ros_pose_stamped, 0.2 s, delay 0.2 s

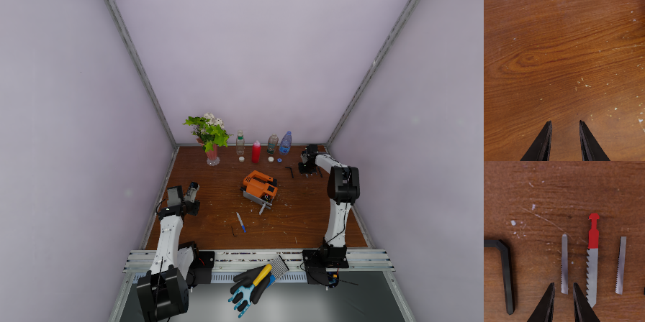R 497 -323 25, 29 0 -96, 0 -100 0, 20. L 239 317 112, 55 -15 -82, -26 -97 0, 29. Camera -116 87 895, 63 -1 -78, -1 -100 1
right_pose: {position: {x: 0.4971, y: -0.3235, z: 0.0254}, orientation: {x: -0.989, y: 0.000, z: -0.149, w: 0.000}}
right_gripper: {position: 0.0204}
left_pose: {position: {x: 0.2388, y: 0.3172, z: 0.1121}, orientation: {x: 0.945, y: -0.125, z: 0.299, w: 0.039}}
left_gripper: {position: 0.0292}

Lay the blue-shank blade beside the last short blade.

right_pose: {position: {x: 0.4429, y: -0.2531, z: 0.1105}, orientation: {x: -0.985, y: -0.031, z: -0.168, w: 0.005}}
right_gripper: {position: 0.0260}
left_pose: {position: {x: 0.2390, y: 0.3170, z: 0.1121}, orientation: {x: 0.945, y: -0.125, z: 0.299, w: 0.040}}
left_gripper: {position: 0.0301}
